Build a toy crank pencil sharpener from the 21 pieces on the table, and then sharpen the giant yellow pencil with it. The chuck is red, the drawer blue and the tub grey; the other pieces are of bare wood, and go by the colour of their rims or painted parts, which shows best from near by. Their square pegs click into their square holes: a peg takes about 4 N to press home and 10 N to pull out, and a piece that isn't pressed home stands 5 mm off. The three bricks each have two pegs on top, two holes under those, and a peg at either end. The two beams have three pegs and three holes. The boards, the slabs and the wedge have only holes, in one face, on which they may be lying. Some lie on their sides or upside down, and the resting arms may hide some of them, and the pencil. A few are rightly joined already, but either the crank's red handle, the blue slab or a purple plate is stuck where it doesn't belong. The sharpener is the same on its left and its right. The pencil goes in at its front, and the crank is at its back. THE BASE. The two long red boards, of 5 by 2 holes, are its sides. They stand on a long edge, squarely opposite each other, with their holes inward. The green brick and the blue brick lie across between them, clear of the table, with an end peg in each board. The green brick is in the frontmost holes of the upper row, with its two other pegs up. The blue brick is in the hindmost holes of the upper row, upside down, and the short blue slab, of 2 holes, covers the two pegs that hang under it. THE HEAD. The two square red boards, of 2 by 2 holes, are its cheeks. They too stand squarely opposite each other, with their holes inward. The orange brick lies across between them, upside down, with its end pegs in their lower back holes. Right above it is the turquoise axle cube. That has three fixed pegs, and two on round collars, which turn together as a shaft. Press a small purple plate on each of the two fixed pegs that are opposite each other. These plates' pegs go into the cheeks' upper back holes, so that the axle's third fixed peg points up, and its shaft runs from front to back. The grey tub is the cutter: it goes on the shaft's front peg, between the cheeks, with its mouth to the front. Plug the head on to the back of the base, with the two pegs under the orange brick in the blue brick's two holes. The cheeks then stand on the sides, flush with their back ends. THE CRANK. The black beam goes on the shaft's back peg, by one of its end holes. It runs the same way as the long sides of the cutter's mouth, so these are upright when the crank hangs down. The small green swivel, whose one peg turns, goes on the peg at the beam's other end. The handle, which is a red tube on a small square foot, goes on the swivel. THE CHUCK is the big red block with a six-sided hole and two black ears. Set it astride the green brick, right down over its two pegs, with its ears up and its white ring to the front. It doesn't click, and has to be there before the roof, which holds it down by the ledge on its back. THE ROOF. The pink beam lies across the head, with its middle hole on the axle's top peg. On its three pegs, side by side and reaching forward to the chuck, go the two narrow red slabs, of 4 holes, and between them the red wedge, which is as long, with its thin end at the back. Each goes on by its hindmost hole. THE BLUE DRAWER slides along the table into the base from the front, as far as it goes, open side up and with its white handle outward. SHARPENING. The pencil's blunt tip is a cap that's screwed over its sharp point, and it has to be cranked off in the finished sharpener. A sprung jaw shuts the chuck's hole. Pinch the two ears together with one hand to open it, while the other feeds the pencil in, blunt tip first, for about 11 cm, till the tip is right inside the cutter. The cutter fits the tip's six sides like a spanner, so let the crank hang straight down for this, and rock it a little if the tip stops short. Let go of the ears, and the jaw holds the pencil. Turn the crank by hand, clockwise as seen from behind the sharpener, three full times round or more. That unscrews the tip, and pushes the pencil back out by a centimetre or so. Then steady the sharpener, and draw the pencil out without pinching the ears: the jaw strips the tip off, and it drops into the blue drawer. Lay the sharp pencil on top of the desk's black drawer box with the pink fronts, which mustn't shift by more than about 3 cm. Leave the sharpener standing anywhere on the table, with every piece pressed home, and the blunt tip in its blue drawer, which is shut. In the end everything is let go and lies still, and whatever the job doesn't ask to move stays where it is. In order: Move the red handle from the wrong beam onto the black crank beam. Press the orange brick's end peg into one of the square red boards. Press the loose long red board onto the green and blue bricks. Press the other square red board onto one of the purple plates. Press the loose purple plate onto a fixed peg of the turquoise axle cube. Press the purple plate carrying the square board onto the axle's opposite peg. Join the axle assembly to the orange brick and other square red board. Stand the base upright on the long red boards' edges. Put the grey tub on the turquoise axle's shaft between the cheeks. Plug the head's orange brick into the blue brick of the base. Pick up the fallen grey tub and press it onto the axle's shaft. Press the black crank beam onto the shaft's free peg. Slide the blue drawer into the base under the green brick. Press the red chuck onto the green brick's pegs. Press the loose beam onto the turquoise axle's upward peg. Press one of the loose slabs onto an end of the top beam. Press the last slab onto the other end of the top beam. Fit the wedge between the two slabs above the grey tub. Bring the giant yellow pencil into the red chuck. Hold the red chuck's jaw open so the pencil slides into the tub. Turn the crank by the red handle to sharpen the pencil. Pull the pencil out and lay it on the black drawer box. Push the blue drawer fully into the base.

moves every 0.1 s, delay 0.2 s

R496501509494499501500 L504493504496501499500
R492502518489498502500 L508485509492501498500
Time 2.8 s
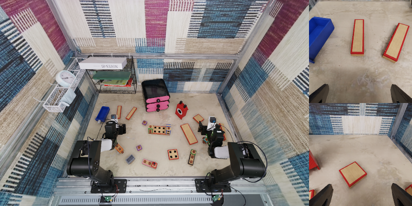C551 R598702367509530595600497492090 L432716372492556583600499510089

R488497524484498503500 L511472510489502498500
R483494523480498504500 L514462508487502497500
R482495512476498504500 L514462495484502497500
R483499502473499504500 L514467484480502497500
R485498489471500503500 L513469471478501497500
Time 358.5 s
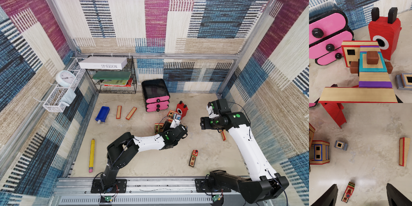C551 R583669344501592539600499499075 L531694365509540591596522480063

L476515498500492515490
L476515498500492515490
L476515498500492515490
L476514498500492514490
L476514498500491514490
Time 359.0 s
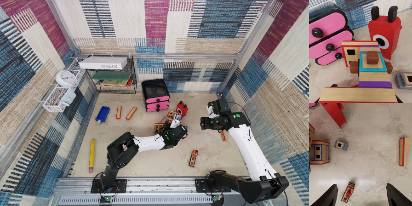C551 R583669344501592539600499499075 L531694365509541591595523480063

L477514498500491514490
L477514498500491514490
L477514498500492514490
L477514498500492514490
L477514498500492514490
L477514498500492514490
L500500500500500500490
L500500500
hold
L496501500
L494501500500498503490
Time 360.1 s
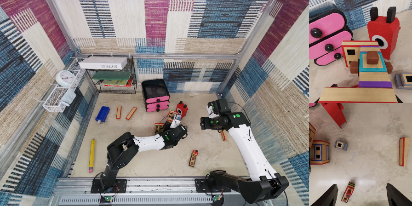C551 R583669344501592539600499499075 L532694365511540591595521479063

L493502500500497504490
L492501500500497504490
L492501500500497504490
L492502500500497504490
L492502500500497504490
L492501500500497504490
L492501500500497504490
L492501500500497504490
L492501500500497504490
L492501500500497504490
L500498497503492498490
L508494495507486492490
L515491492510483486490
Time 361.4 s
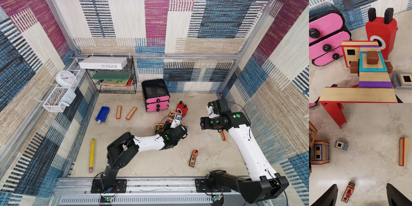C551 R583669344501592539600499499075 L532694365512541591596520479063

L521494488511482483490
L514505486509484485490
L507511489508486488490
L498515492506489492490
L497516494505492494490
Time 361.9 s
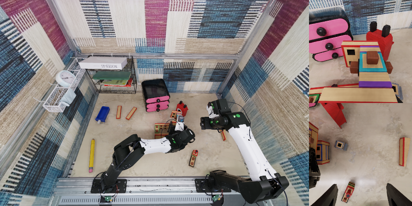C551 R583669344501592539600499499075 L538691362504532595600507493063

L496516494504494496490
L495520493502496499490
L497520494501497501490
L498517495
L499514496
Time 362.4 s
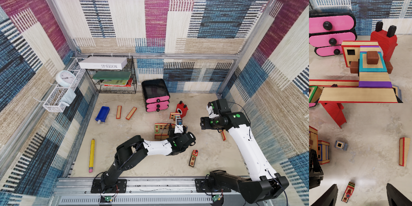C551 R583669344501592539600499499075 L536694360499527596600498502063

L499513496
L499513495
L499513495
L499513495500498503490
L499513495500499503490
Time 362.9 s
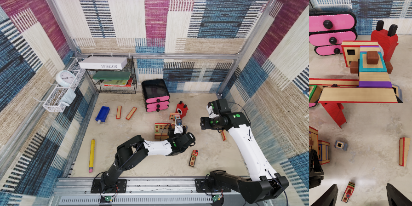C551 R583669344501592539600499499075 L536694360499527596600497502063

L499513495500499503490
L499514496500499503490
L499513496500499503490
L499513496500499503490
L499513496500499503490
